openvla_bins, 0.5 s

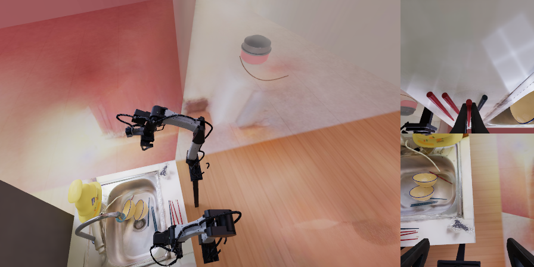R -322 49 1060, -46 61 64, -19 -77 60, 93. L -138 546 1047, -11 28 95, -96 22 -18, 6. Camera 1334, 0 -61 -79

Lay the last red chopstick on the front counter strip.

128 128 128 128 128 128 255 128 128 128 128 128 128 44
